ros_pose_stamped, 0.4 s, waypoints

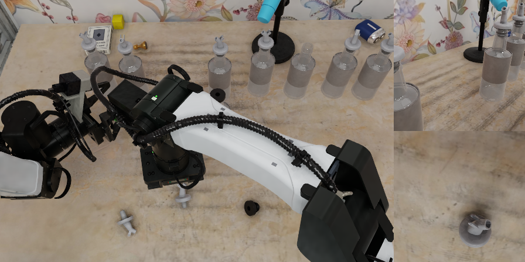R 264 76 86, 2 5 -100, 22 -97 -5, 48. L 426 201 131, 72 -70 -5, -69 -72 4, 74. Camera -8 0 705, 52 5 -85, 3 -100 -4
right_pose: {position: {x: 0.2641, y: 0.0762, z: 0.0864}, orientation: {x: -0.994, y: -0.109, z: -0.011, w: 0.025}}
right_gripper: {position: 0.0483}
left_pose: {position: {x: 0.4255, y: 0.2009, z: 0.1306}, orientation: {x: 0.676, y: -0.260, z: 0.635, w: 0.271}}
left_gripper: {position: 0.0742}

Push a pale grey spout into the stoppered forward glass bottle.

right_pose: {position: {x: 0.2581, y: 0.0641, z: 0.0869}, orientation: {x: -0.995, y: -0.102, z: 0.000, w: -0.003}}
left_pose: {position: {x: 0.4254, y: 0.1971, z: 0.1464}, orientation: {x: 0.654, y: -0.270, z: 0.653, w: 0.270}}
left_gripper: {position: 0.0748}
